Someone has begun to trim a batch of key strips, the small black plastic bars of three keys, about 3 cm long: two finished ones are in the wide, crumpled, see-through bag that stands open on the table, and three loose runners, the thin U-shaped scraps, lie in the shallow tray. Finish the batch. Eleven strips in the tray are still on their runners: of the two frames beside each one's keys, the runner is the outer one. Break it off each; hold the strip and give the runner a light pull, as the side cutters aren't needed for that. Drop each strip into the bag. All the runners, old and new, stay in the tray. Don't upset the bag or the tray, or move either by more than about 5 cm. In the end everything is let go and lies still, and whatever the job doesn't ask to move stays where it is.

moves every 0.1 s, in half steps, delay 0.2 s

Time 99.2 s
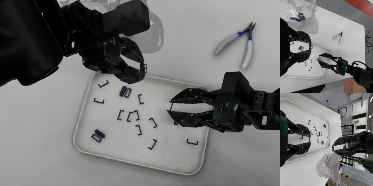C567 R502707328417550525528500596024e598628253 L486686345547588511511506401027e402607279

R507504504 L480472553504474491490
R507504504 L482474547502478493490
R505504503 L480480547502478493490
R505506503 L479482558504472493490
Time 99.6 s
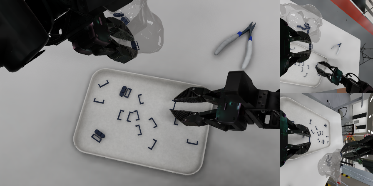C567 R503708329417550525528500596024e598628253 L482680355549585521528508404027e401607278

R505506503 L482486547502478493490e510518497
R503506503 L484494546502480491490e512520499
R503506503 L479500558504474491490
R502506501 L480502547502478493490
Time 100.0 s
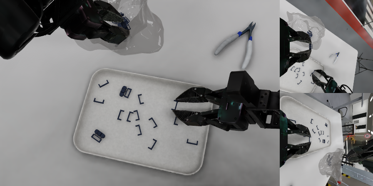C567 R504709329417550525528500596024e597628253 L478677364548582530542509410027e402609278

R502506501 L483508542502480491490
R502506501 L477516546502478493490
R502508499 L476518540502480493490
R500504500 L491508521501488496490
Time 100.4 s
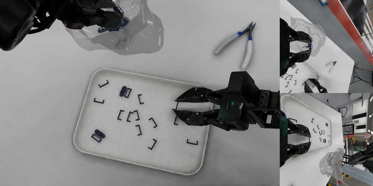C567 R505710330417550525528500596024e596629253 L473678376546579541558508419027e405612278

R500504500 L492512515501490496490
L492514517501490496490
R500504500 L487520514501490496490
L495512512501492496490
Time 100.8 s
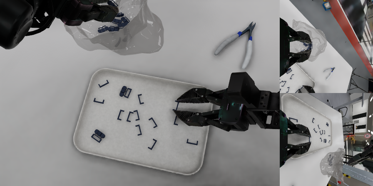C567 R505711330417550525529500596024e596629253 L469680381544577547566507425027e407614278

R500502500 L496512509501492496490
L496508509501494498490
R500502500 L496510507499494498490
L496508509501494498490
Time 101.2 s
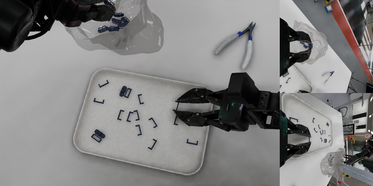C567 R505712330417550525529500596024e595630253 L467683384543575550571507430027e408616277

R499502498 L498506509
L499506504
hold
hold
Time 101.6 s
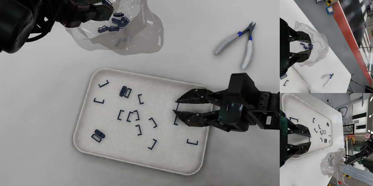C567 R505712330417550525529500596024e595630253 L466685385542575552573506432027e409617277

hold
hold
hold
hold
hold
